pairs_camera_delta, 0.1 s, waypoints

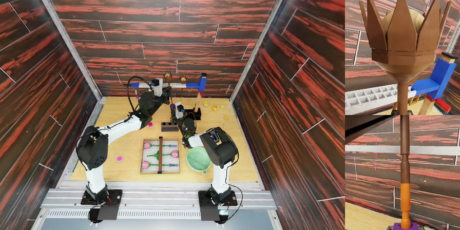R 2 -53 847, -43 -82 37, 90 -35 26, 20. L -18 -150 776, 56 -71 43, 79 29 -55, 7. Camera 859, 2 -63 -78

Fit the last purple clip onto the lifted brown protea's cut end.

R: position x=+0 y=-12 z=-11 rotation rx=+1.3 ry=-0.2 rz=+0.2 grip=-20 | L: position x=+0 y=+0 z=+0 rotation rx=+0.3 ry=+0.0 rz=+0.1 grip=-7
